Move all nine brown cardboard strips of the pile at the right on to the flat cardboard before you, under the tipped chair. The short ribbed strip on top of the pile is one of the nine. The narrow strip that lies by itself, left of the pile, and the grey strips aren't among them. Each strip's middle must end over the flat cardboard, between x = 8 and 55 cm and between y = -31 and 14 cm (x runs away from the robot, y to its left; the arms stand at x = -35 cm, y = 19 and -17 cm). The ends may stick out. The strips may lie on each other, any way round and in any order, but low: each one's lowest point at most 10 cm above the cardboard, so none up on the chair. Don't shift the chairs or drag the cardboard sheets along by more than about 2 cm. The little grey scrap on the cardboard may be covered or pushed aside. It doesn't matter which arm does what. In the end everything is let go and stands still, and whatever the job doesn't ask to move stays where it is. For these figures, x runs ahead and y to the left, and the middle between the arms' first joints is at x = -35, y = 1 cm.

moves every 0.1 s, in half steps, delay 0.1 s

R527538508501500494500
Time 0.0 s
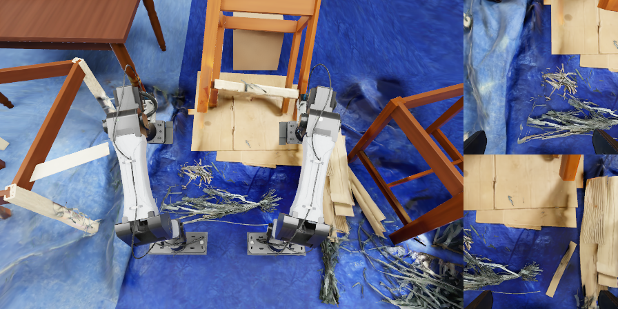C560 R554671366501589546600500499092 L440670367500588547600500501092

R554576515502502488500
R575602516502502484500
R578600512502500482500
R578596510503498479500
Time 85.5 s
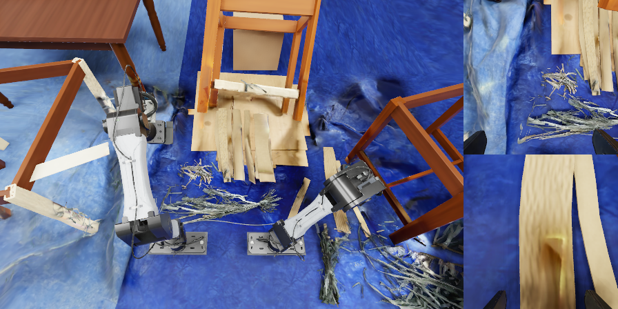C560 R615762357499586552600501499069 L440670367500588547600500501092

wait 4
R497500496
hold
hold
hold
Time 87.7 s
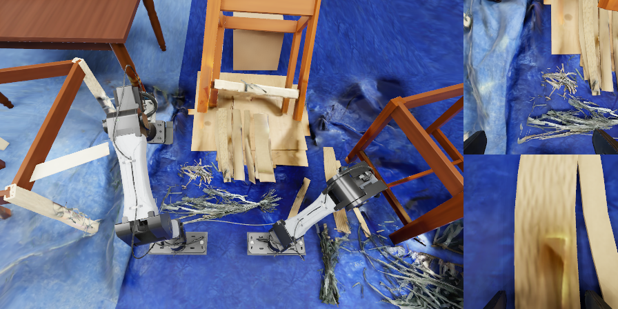C560 R616766357500585552600501499062 L440670367500588547600500501092

R498504500500500502485
R498504500500500502485
R498504500500500502485
R516458514509500491490
R532412528517500480490
R500388532515500480490
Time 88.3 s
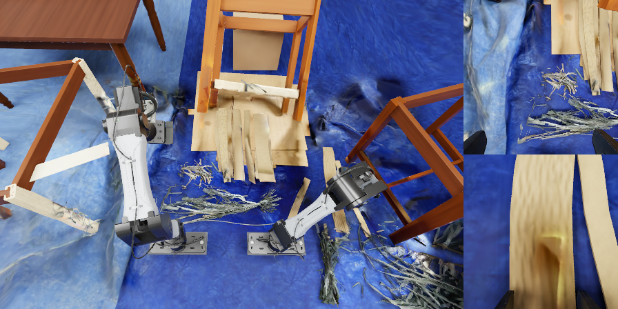C560 R616766357500585553600500499055 L440670367500588547600500501092

R464370535514500482490
R426392548505500495490
R407420563495500507490
R410440570487504512490
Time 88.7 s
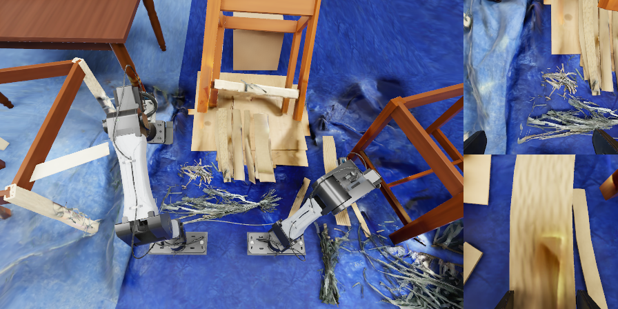C560 R609750362503583556600495502055 L440670367500588547600500501092

R421444573485508512490
R465448557494512501490
R505448540503514492490
R521456519505512489490
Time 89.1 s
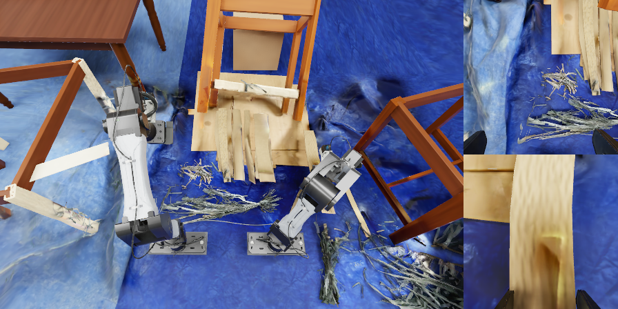C560 R594748371493588548600506504055 L440670367500588547600500501092

R522458517507508489490
R520458517507506489490
R520458517507506489490
R518464514507504491490
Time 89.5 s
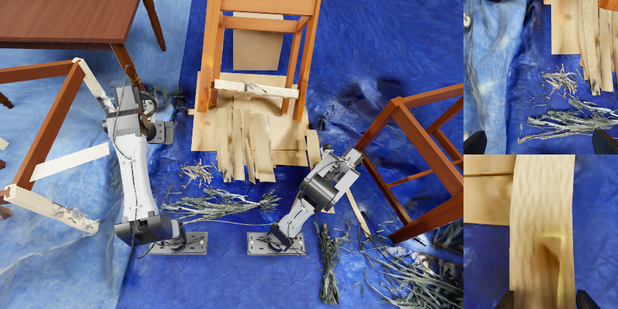C560 R595746371496588548600504501055 L440670367500588547600500501092

R509480509503502494490
R501494504
hold
hold
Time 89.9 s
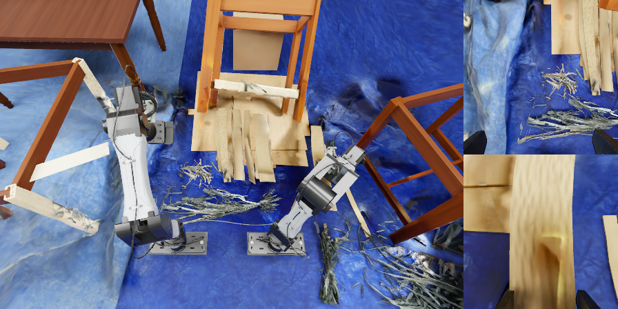C560 R597743373500587550600501499055 L440670367500588547600500501092

hold
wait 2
R451506512502498500490
R402510523
R360520525501498504490
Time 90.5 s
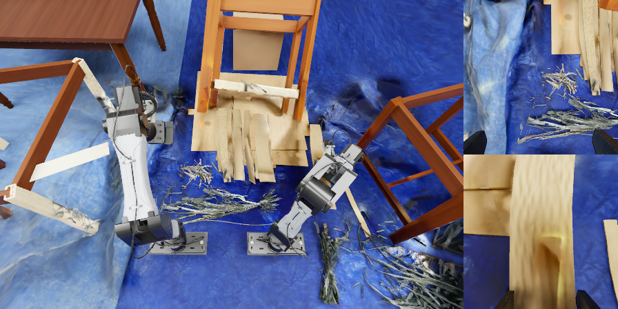C560 R594742376501586551600499501055 L440670367500588547600500501092

R351534514497502508490
R361540514495508507490
R367540518493510507490
R380538538493512505490
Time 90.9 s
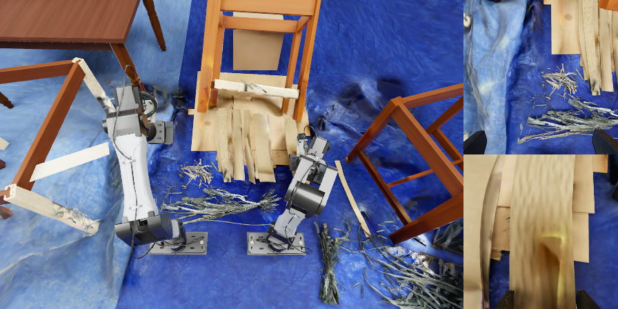C560 R569743383497584554600498508055 L440670367500588547600500501092

R394540556492516503490
R415546578490516503490
R434542599492518501490
R453554601496516499490
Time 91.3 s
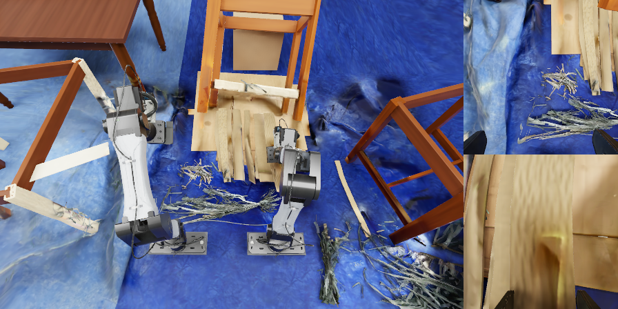C560 R548746396495585553600501509055 L440670367500588547600500501092

R461574588494514499490
R482580545492512499490
R500566512492510499490
R510542497496508499490
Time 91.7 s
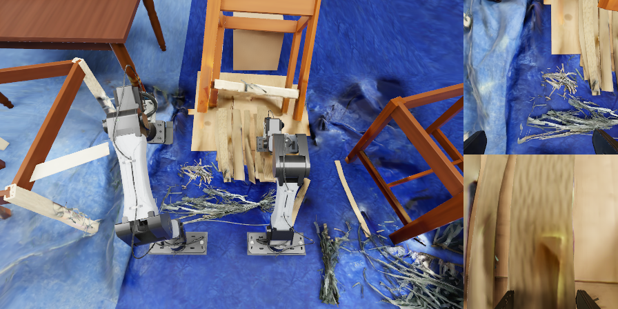C560 R540754409496585553600501506055 L440670367500588547600500501092

R510530499498506498490
R509530495496504497516
R509534491494504497516
R509534491494504497512
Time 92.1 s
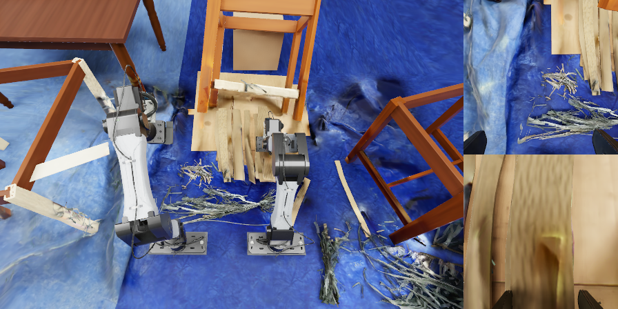C560 R541754410497584553600501504063 L440670367500588547600500501092

R507532493494502499500
R507532493494502499500
R507532493494502499500
R507530493494502499500
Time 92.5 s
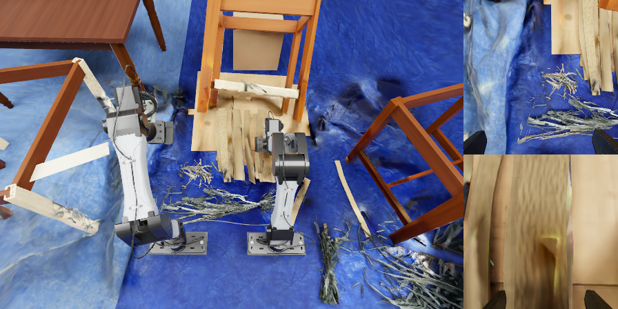C560 R541755410497585553600501503070 L440670367500588547600500501092

R507524491
R505512495
R504506499
R504504497
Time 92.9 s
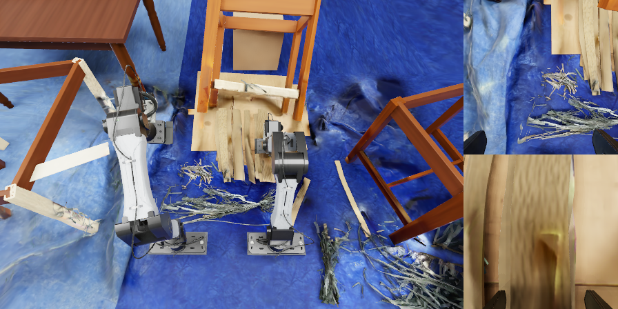C560 R541758410498586551600501503070 L440670367500588547600500501092

R502504498
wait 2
R502460512510500499500
R501420526522500499500
R526420480516498498500
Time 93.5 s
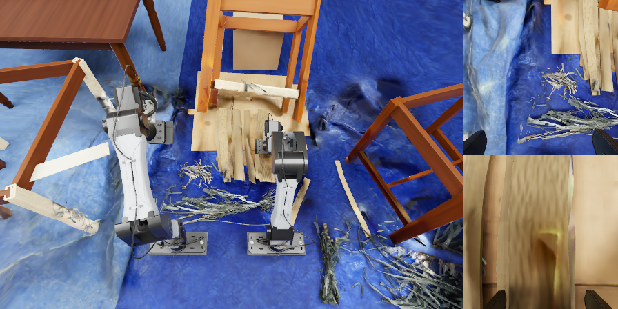C560 R541758410498586552600500503070 L440670367500588547600500501092

R551426431506498499500
R571454382494496499500
R575478363486492500500
R571486366484486500495
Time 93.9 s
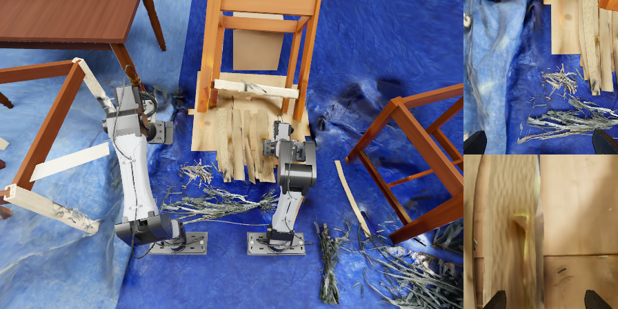C560 R551749399502585553600499499070 L440670367500588547600500501092

R577484377486482502495
R589486395492478501494
R597492411494476501500
R600496418494472501495
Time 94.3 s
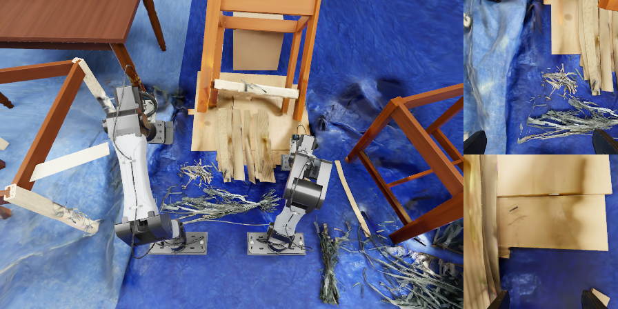C560 R569748380502590544600499498063 L440670367500588547600500501092

R601496424496470501500
R609490439500470500500
R614490449502468498500
R612494445500468498494
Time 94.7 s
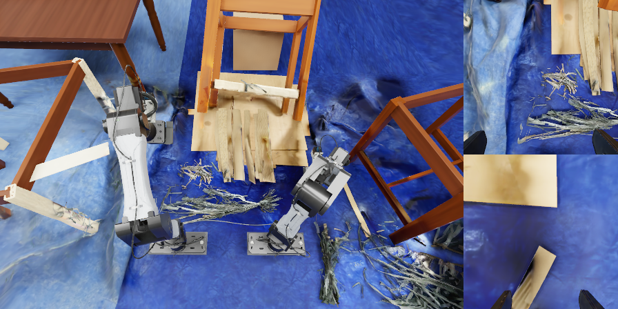C560 R589749365499593536600500501060 L440670367500588547600500501092

R614494445502470498494
R616494444504472497500
R618496444506474497500
R618498444508478499500
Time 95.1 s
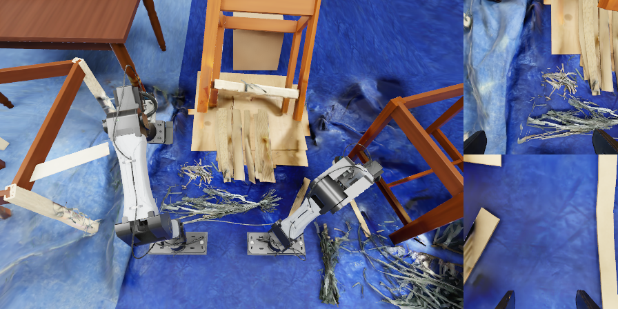C560 R611749353497595532600501507054 L440670367500588547600500501092

R618500444508480499500
R595534457510482499500
R571568470510484499500
R527572488510486503500
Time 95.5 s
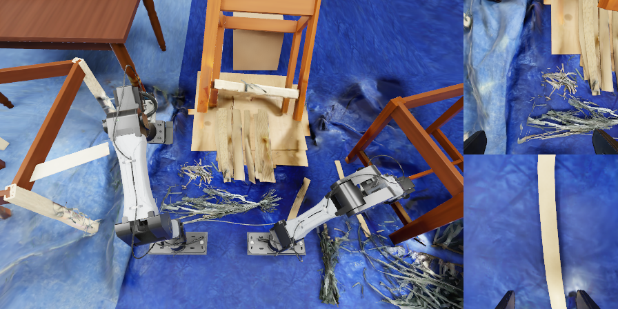C560 R631753343497595531599500510054 L440670367500588547600500501092

R504552501508488503500
R497516510510490501500
R498498512510494501500
R495496511510494501500
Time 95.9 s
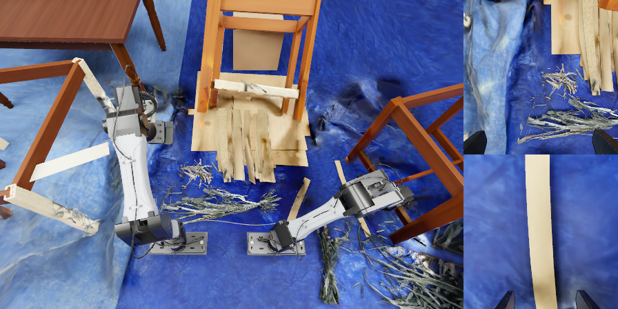C560 R634762341495595531599501514054 L440670367500588547600500501092

R495496511510496503500
R493496509508496503500
R491496509508496503500
R493498507506496503500
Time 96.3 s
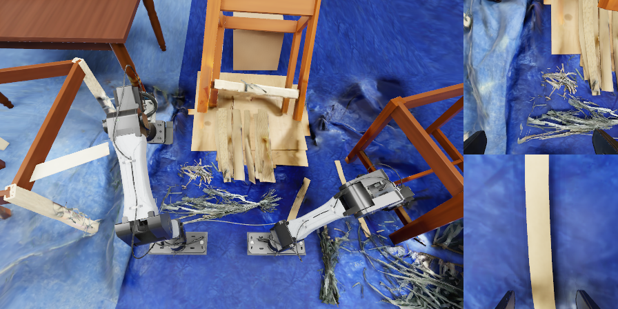C560 R634762341495594532599500515054 L440670367500588547600500501092

R494498503504498503500
R496500501
hold
hold
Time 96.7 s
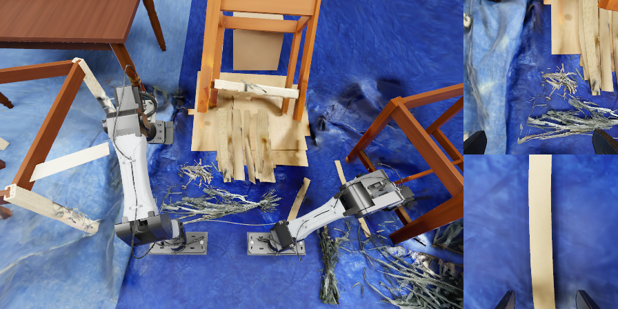C560 R634762342494593535599500516054 L440670367500588547600500501092

hold
hold
hold
R502512500
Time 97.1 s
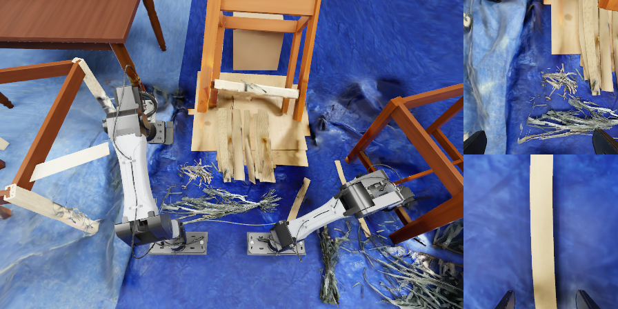C560 R633762342494593535599501516054 L440670367500588547600500501092

R504524499
R502530500
R504528499
R504516499
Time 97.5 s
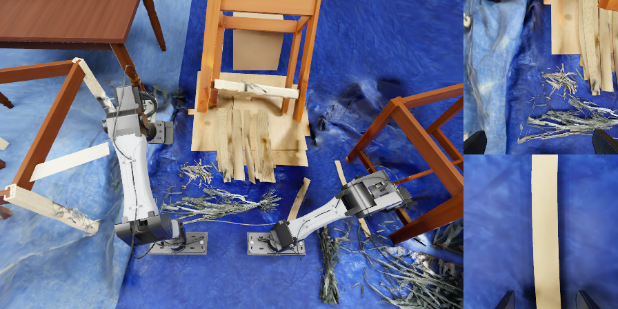C560 R633766342492594535599502516054 L440670367500588547600500501092

R504508499
R502504500
R500506500
R502504500
R502504500
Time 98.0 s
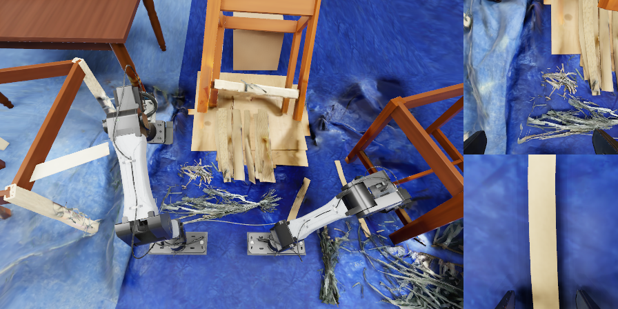C560 R633767342493593535599502516054 L440670367500588547600500501092

R500504498500500498460
R500504498500500498460
R494504497500500500478
R492504497498500502485
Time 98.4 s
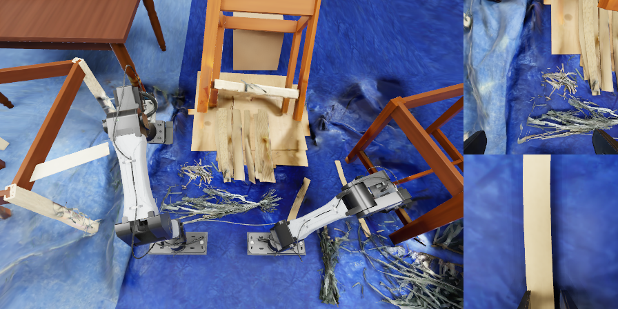C560 R634767343494593535599500516026 L440670367500588547600500501092

R492504497498500502485
R492504497498500502485
R511458507505500489490
R530414514509500479490
R490394530510500481490
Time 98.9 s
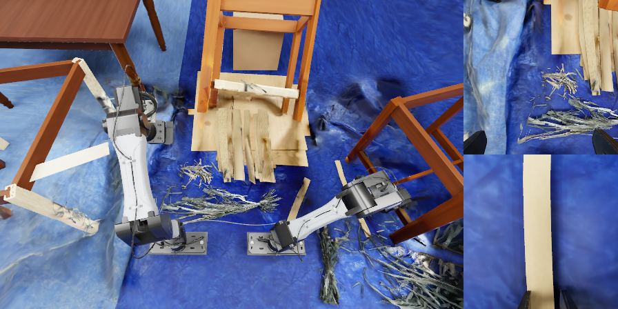C560 R634766342495593536599499516026 L440670367500588547600500501092

R455382544510500481490
R419396561507504489490
R401418576503506496490
R400440582498514502490
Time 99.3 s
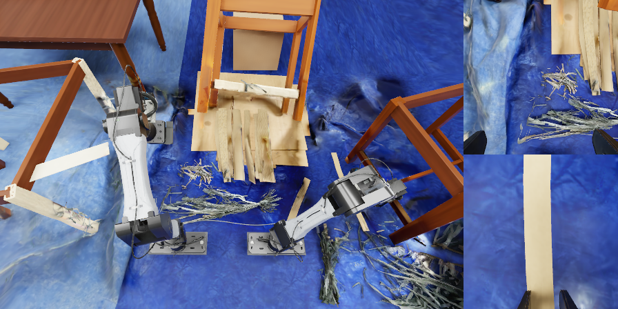C560 R624753347500592538598493517026 L440670367500588547600500501092

R404448581497522504490
R410452582495526505490
R410454582495528505490
R412454582497530504490
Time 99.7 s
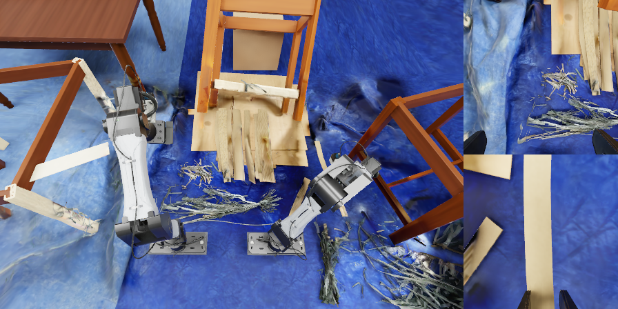C560 R605749361496594535599499514026 L440670367500588547600500501092

R408456581497532504490
R445460554498528500490
R479466527500522498490
R505472507501516496490
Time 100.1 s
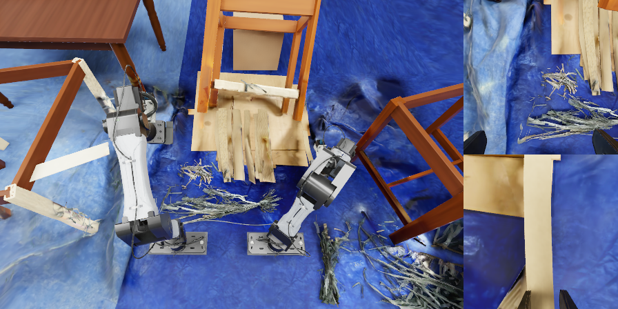C560 R591746372495594532600503506026 L440670367500588547600500501092

R511472505501510494490
R509472505503506494490
R509472507503506494490
R507474507503504494490
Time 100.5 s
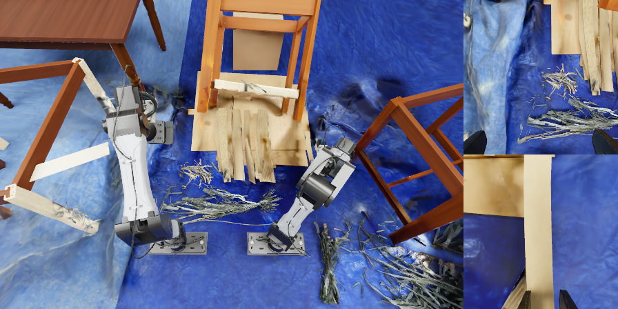C560 R591746372497595532600503501026 L440670367500588547600500501092

R505482505
R505490505
R503494506
R503494508
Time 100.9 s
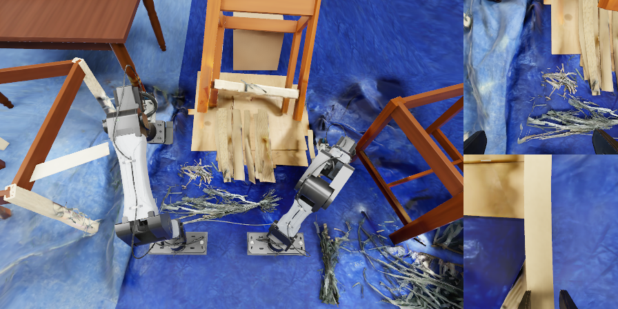C560 R592744372499595532600501499026 L440670367500588547600500501092

R501494508
R501494508
R503494508
R503496506
hold
